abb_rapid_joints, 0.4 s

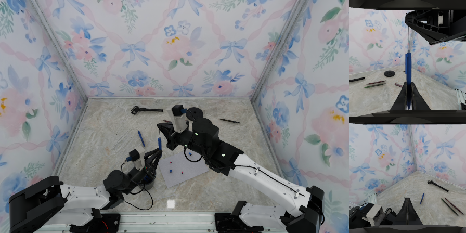R joints 51 69 64 -4 -5 12, 250 23 367, 55 82 -16, 79 -58 -22, 0. L joints -58 73 11 75 -13 -7, 214 35 243, 70 -68 23, -72 -67 19, 9. Camera -126 -18 888, 63 -1 -78, -1 -100 1
T_ROB_R: MoveAbsJ [50.6,68.6,63.7,-3.9,-5.1,11.6], vmax, fine, tool0;
T_ROB_R: g_MoveTo 0.0;
T_ROB_L: MoveAbsJ [-58.3,72.6,11.4,74.9,-13.4,-7.5], vmax, fine, tool0;
T_ROB_L: g_MoveTo 8.8;

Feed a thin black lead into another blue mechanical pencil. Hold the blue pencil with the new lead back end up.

T_ROB_R: MoveAbsJ [50.5,68.5,62.8,-3.7,-5.1,11.7], vmax, fine, tool0;
T_ROB_L: g_MoveTo 0.0;
